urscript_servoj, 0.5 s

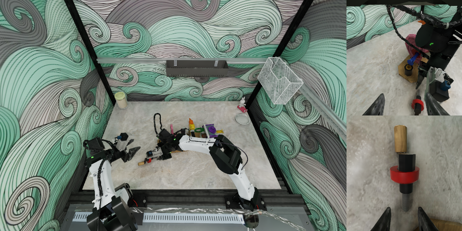R joints 56 128 93 -26 -20 -55, 243 169 29, -3 56 -83, 90 38 22, 37. L joints 33 52 36 -46 66 60, 232 273 194, 66 -66 -36, -71 -71 0, 59. Camera -132 66 861, 65 1 -76, 1 -100 0
servoj([0.9770, 2.2402, 1.6240, -0.4569, -0.3444, -0.9520]) # right
rq_move(155) # right
servoj([0.5836, 0.9131, 0.6249, -0.8031, 1.1562, 1.0483]) # left
rq_move(98) # left

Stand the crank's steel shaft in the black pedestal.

servoj([0.9962, 2.2843, 1.6454, -0.4055, -0.3321, -0.9256]) # right
rq_move(96) # left
